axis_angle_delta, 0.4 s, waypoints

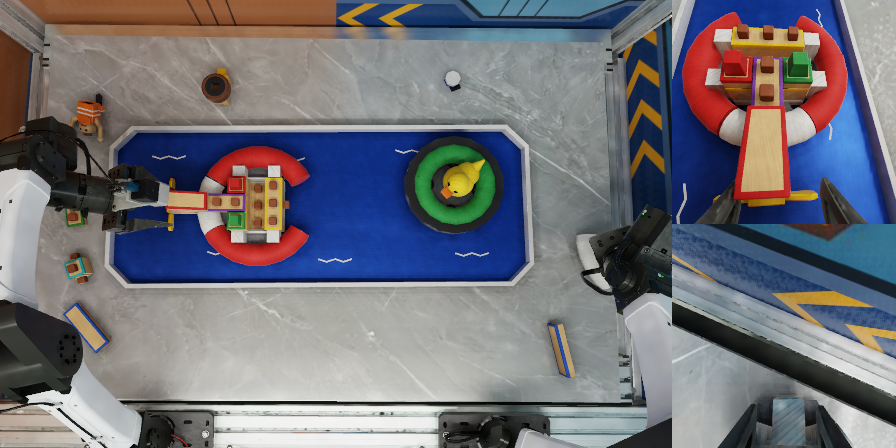R 331 -527 47, 20 -49 -85, -92 -38 0, 41. L 402 279 90, -6 -71 -70, -100 2 7, 58. Camera 301 -10 860, 10 -1 -100, 1 -100 1

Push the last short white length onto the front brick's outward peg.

right position: -0.2 0.2 -0.2; rotation: -0.51 0.86 0.04 0.8; gripper: 4.0
left position: 1.0 -2.0 -0.5; rotation: 0.17 -0.91 0.37 4.5; gripper: 5.7
